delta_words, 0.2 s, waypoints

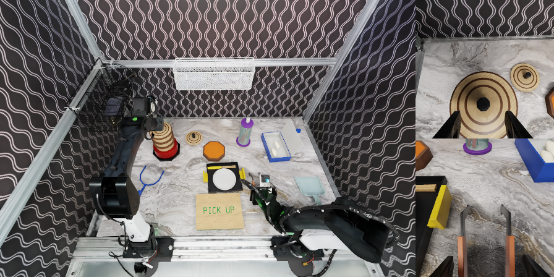R 237 848 375, -4 50 87, 100 1 4, 67. L -246 628 596, 1 71 71, 100 0 -1, 46. Camera 879, -1 78 62, 100 1 0

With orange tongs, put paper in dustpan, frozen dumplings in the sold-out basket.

R left 2 down 1 ccw 1 close 23 L down 1 tipaway 0 close 1
